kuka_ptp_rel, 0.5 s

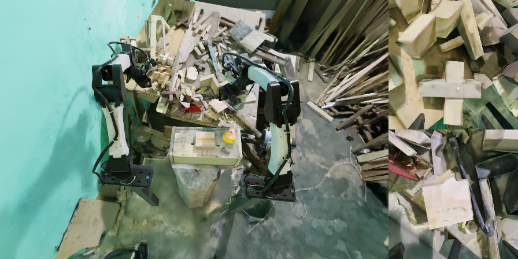R joints 17 131 103 -53 -16 -15, 443 -113 163, 8 33 -94, 56 -79 -23, 91. L joints 9 138 107 -46 20 51, 514 319 131, 27 -30 -91, -71 -70 2, 50. Camera -199 13 1020, 45 3 -89, 9 -100 2

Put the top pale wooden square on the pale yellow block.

R: PTP_REL {A1 0.43, A2 1.62, A3 -1.94, A4 3.13, A5 -0.11, A6 0.14}
R: GRIP(91.8)
L: GRIP(49.8)
